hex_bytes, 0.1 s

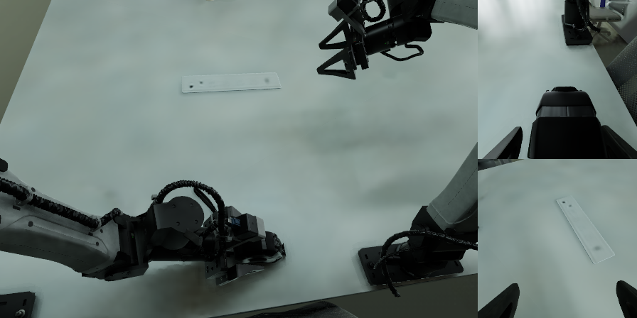R 222 380 552, -80 57 17, 22 1 98, 93. L 66 523 159, 91 41 11, 11 2 -99, 76. Camera 566, 6 83 56, 100 -7 0

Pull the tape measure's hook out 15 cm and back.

8008008008008008000008278097257F87E67F7242
